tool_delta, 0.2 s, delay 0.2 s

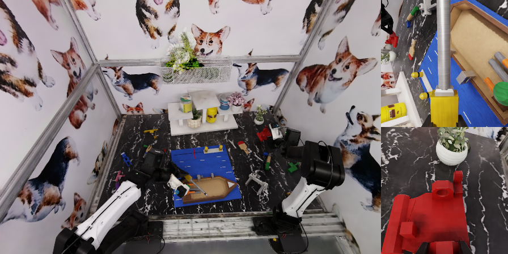R 472 786 610, -2 54 84, 97 -20 15, 24. L -36 698 327, 77 58 25, -41 75 -52, 19. Camera 863, -1 75 66, 100 2 0

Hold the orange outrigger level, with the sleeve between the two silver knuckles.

R513431465528504482476 L500500500500500500481
